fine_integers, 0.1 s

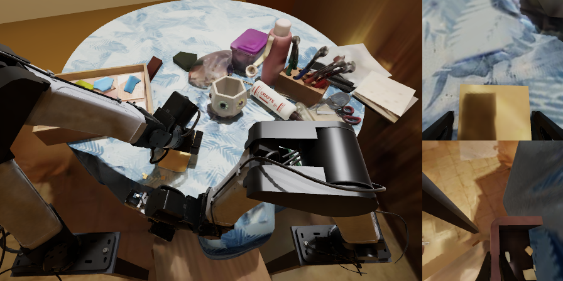R 95 150 -48, 24 67 -70, 94 -34 0, 10. L 306 70 15, 54 -15 -83, -28 -96 0, 93. Camera -84 8 558, 57 -4 -82, -4 -100 2
9475,15043,-4753,-20855,-14668,-8668,955,30643,6995,1452,29022,-4141,8863,9315

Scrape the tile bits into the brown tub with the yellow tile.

9479,15042,-4755,-20857,-14668,-8669,0,30364,7157,1304,29145,-4294,8543,9412
